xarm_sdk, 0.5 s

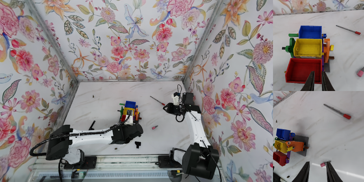R 300 -277 189, 50 43 -75, 0 -86 -50, 31. L 229 -23 162, 83 -12 -54, -14 -99 0, 15. Camera -120 -61 901, 64 0 -77, -1 -100 0
right.set_servo_cartesian([300.1, -276.9, 188.6, -146.0, -25.8, -16.4])
right.set_gripper_position(284)
left.set_servo_cartesian([229.3, -23.3, 161.9, 179.7, -57.2, -7.8])
left.set_gripper_position(133)

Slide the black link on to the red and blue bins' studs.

right.set_gripper_position(285)
left.set_servo_cartesian([260.6, 52.9, 180.2, 174.6, -48.6, 12.7])
left.set_gripper_position(382)
